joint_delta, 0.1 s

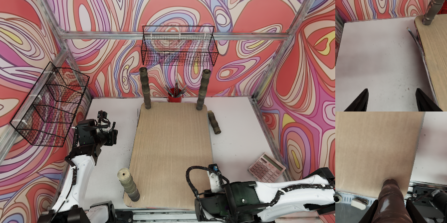R joints 94 70 66 -84 23 86, 50 -115 189, 37 5 -93, 13 -99 0, 39. L joints 10 64 46 -21 12 11, 342 326 190, 77 -8 -63, -10 -99 0, 65. Camera -112 61 894, 63 -2 -78, -2 -100 1

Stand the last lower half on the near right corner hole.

R499496495513499500499 L500500500500500500501
